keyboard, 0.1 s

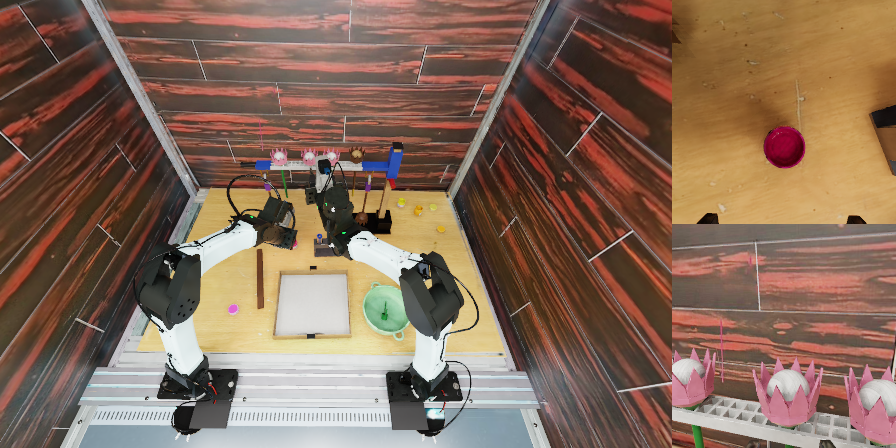R -46 507 604, -29 -15 95, 96 1 30, 26. L -157 759 544, 16 85 49, 96 -1 -29, 56. Camera 859, 2 78 63, 100 -2 0

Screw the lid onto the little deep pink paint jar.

L> x1
